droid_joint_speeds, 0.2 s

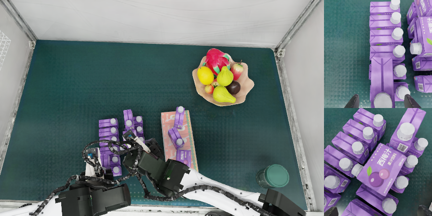R joints 65 90 59 -18 16 18, 217 57 120, 51 44 -74, 66 -75 0, 81. L joints -74 61 43 -65 -41 -79, 153 170 127, 65 10 -75, 14 -99 -1, 48. Camera 40 -20 907, 39 0 -92, 3 -100 2

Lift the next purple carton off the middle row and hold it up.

[0.07, 0.07, 0.08, -0.09, 0.20, 0.25, 0.12, 0.28, -0.48, 0.21, -0.43, 0.26, 0.62, 0.47]
